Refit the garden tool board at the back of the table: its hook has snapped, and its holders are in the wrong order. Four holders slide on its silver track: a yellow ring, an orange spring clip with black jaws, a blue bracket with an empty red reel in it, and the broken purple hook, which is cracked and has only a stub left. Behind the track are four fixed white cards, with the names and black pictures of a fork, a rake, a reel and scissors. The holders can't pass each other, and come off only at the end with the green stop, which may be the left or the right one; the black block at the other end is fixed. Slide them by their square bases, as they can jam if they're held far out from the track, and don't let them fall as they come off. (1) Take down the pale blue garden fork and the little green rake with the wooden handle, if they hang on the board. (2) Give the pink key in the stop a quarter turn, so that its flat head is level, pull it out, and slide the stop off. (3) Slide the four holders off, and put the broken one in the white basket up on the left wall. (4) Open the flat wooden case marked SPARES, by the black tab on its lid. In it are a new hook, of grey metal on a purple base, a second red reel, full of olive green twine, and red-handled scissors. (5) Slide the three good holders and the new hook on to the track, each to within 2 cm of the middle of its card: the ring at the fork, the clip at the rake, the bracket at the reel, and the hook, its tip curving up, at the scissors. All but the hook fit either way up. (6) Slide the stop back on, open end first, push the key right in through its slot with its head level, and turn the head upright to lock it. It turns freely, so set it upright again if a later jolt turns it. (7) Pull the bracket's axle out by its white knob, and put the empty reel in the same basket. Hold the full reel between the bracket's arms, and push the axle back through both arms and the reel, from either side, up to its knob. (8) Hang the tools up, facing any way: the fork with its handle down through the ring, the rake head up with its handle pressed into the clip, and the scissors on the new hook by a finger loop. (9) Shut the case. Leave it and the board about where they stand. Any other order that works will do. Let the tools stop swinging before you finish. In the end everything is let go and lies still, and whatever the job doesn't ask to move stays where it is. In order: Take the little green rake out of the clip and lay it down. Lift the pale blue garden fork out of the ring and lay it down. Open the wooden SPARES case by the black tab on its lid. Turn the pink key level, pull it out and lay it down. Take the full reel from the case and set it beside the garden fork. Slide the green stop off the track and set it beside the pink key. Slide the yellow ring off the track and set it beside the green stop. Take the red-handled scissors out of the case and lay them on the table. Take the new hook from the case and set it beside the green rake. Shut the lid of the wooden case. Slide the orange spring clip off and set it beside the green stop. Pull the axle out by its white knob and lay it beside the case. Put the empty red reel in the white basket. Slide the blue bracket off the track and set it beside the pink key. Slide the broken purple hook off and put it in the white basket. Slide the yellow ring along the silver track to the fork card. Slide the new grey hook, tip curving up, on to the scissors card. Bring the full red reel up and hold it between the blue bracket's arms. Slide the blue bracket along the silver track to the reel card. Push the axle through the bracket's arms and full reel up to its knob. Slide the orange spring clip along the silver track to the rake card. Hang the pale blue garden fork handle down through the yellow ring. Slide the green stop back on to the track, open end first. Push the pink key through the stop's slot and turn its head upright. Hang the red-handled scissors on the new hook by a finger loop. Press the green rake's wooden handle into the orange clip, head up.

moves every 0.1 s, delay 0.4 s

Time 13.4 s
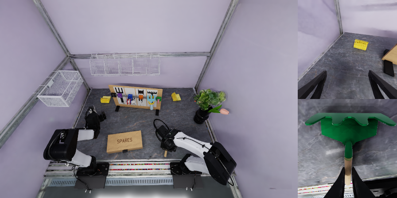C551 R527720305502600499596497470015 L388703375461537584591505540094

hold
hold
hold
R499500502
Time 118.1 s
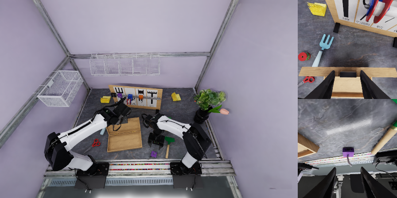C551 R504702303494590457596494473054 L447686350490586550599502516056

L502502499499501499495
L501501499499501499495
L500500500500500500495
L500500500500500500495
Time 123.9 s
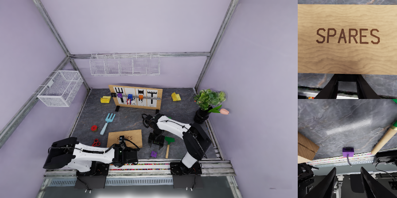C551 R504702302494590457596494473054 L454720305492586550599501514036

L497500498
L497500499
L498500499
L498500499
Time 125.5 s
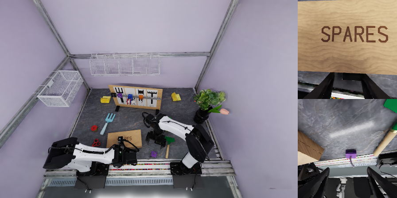C551 R503702306488593465594500466084 L451721303488587548599506515057

R484486540523519509500 L504492501501499497500
R483484540523519510500 L507493502501499496500
R483483540524518510500 L510493502501500495500
R481481541524518511500 L511493502501500494500
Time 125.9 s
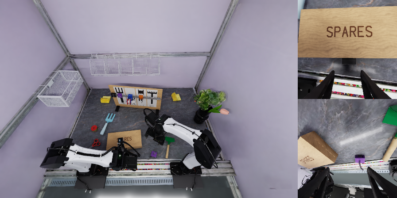C551 R499700315477596485587513452084 L453714298489587548599505514057

R481480542524518511500 L511494502501500495500
R481478543525519512500 L509495502501500496500
R482477543526519512500 L506498502501500497500
R482475543526519513500 L504499502
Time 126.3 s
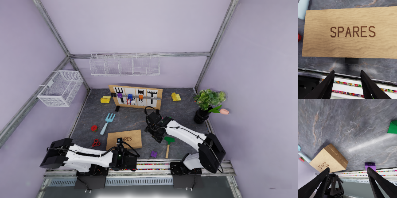C551 R497699323472596505578525443084 L451713298487587548599507515057

R482472544526519513500 L502500502
R482470544527520514500
R483470543527520514500
R484472543526520513500
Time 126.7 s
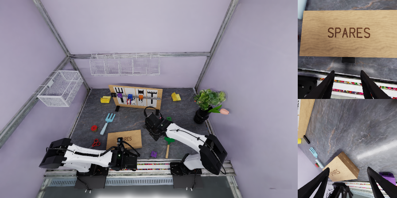C551 R492698333470591529565542437084 L454712298490587548599503515057

R485473543526520513500
R485472542526520513500
R485471541526520513500
R486469540526520514500
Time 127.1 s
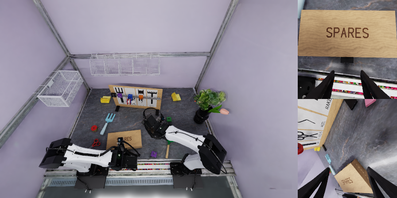C551 R488694343470580552551560438084 L454712298491587548599501515057

R487467539527520514500
R487465538527520515500
R487463538527520515500
R487461537527520516500
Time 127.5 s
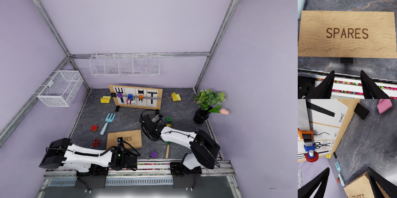C551 R485692354476566571538574444084 L454712299492587549599501515057

R486457537528520517500
R486455536529520517500
R487456534529519516500
R489457532528519515500
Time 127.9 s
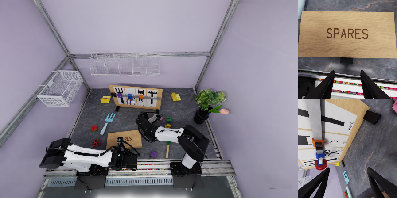C551 R482691364486550585526585454084 L454712299492587549599501515057

R492459529525517514500
R495461526522514513500
R498465522518512512500
R500470516514509510500
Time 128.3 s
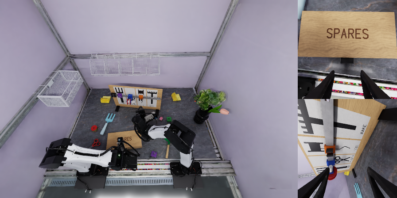C551 R478687375497529596512595471084 L454712299491587549599501515057

R502476514511507508500
R504480513508505506500
R503484513506503504500
R502486513505502504500
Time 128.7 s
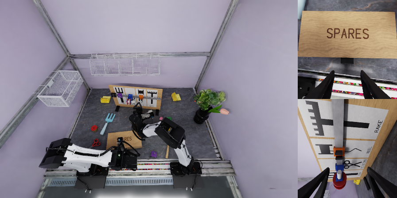C551 R475681383506513599503599487084 L454712299491587549599501515057

R500487512505501504500
R498488511504501504500
R497488508504500503500
R496488506504500503500
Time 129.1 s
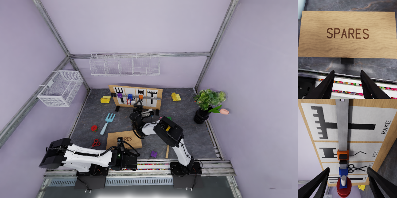C551 R476679386510509599499600491084 L454712299491587549599501515057

R496490505503499502500
R496490504503499503500
R496490504503499503500
R497490504503500503500
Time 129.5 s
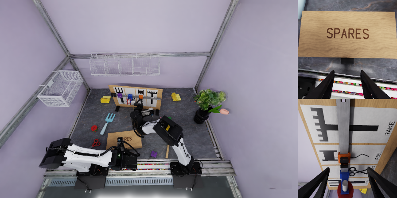C551 R477678388512508599498600492084 L454712299491587549599501515057

R497492504503500502500
R499495502
R500498501
hold
hold
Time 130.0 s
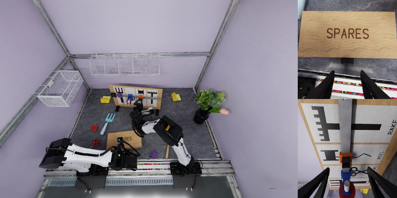C551 R476676389512507599497600493084 L454712299491587549599502515057

hold
hold
hold
R501501507
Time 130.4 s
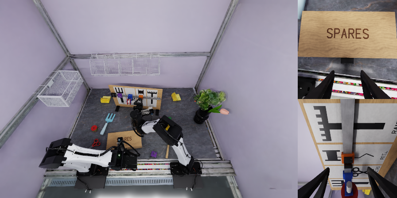C551 R476675389512505599496600495084 L454712299491587549599502515057

R501501513
R501500518
R501500517
R499501514
R498502508
R497503507
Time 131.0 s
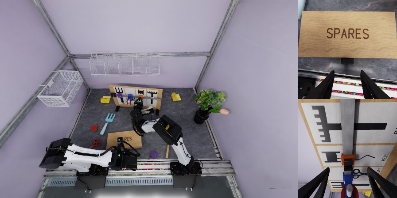C551 R477675392513505599496600496084 L454712299491587549599502515058

R497503507
R498503509
R499503510
R500503508
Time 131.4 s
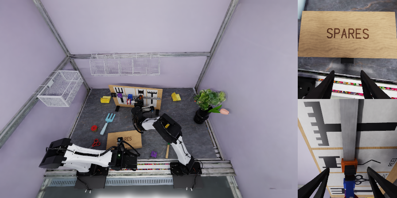C551 R478675396513504599495600496084 L454712299491587549599502515058

R499503505
R498502502
R497502501499499499494
R497502501499499499494
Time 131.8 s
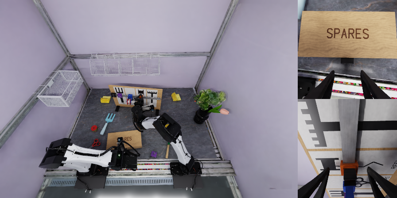C551 R478675399513504599495600496084 L454712299491587549599502515058

R498502501499499499488
R498502500499499499488
R499501500499499500488
R499501500500500500488
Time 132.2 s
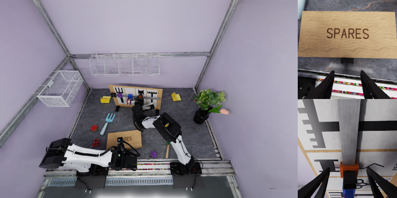C551 R478675400512504599496600496080 L454712299491587549599502515058

R500500500500500500488
R500499500500500501488
R500499500500500501488
R500499500500500501488
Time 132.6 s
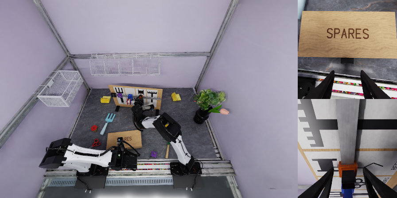C551 R477676400512505599497600495063 L454712299491587549599502515058

R500498500501500501488
R500498500501500501488
R501500499500500500488
R501500499500500500494
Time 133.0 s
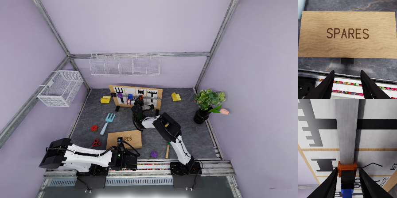C551 R477676400511506599497600495044 L454712299491587549599502515058

R501501499500500500494
R501501499500500500494
R501501499500500500504
hold
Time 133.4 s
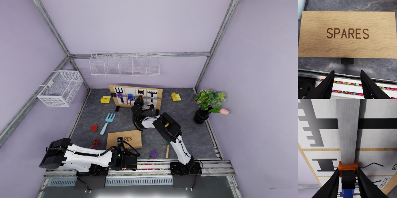C551 R477675400511505599496600495038 L454712299491587549599502515058

hold
R509501497500500500508
R516500496
R529501494
R543501492499502499500
R539501492499502499500
R538501493
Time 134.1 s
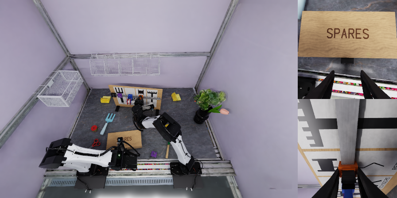C551 R477675400510505599496600496038 L454712299491587549599502515058

R538501493
R535501493
R538501493
R539501493
